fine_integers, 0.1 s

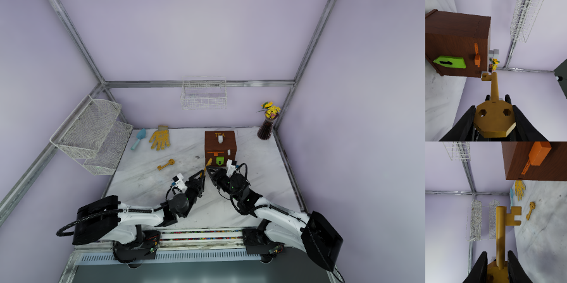R 257 -42 232, 71 69 -12, -5 -12 -99, 23. L 233 -10 225, 89 -45 0, 5 8 100, 42. Camera -109 -49 904, 63 -2 -78, -3 -100 0
25697,-4242,23229,-16085,6360,-6301,2283,23325,-1022,22483,13490,9155,7835,4161

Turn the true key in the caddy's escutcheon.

23625,-6825,23041,-16493,6324,-6569,4028,23329,-1002,22507,13483,9149,7852,3521
